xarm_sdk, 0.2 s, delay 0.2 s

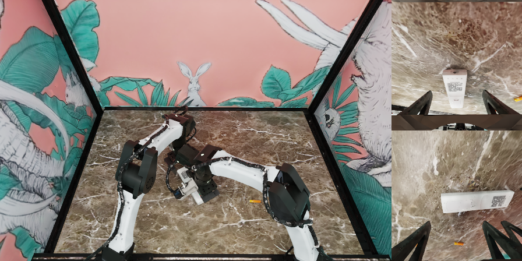R 257 39 72, 8 3 -100, 85 52 8, 91. L 362 110 49, -19 -11 -98, 53 -85 -1, 91. Camera -109 61 881, 63 0 -78, 1 -100 0
right.set_servo_cartesian([257.4, 38.6, 72.1, 175.1, 0.8, 121.2])
right.set_gripper_position(850)
left.set_servo_cartesian([361.7, 109.9, 49.1, -179.3, 12.6, 32.3])
left.set_gripper_position(850)

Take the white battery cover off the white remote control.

left.set_servo_cartesian([363.0, 111.9, 45.5, -178.8, 15.1, 32.2])
